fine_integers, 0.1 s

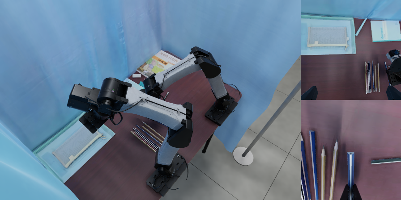R 213 75 54, -2 -2 -100, 18 -98 2, 6. L 250 322 336, 51 -12 -85, 0 -99 14, 94. Camera -185 528 1005, 41 -44 -80, -75 -66 -1
21331,7505,5375,31111,2750,-304,601,24990,32199,33643,29004,489,7905,9442

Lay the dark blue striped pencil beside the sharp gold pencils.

21571,8910,3474,31475,-187,-98,0,24992,32200,33627,29017,499,7901,9460
